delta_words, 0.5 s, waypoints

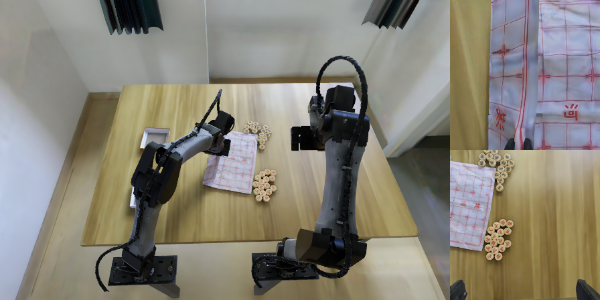R 258 611 446, 2 88 48, 100 -2 0, 93. L -12 868 587, 8 92 39, 98 0 -19, 8. Camera 932, 1 83 56, 100 -2 0

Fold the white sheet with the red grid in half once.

R right 0 L left 27 up 11 away 4 ccw 1 close 8
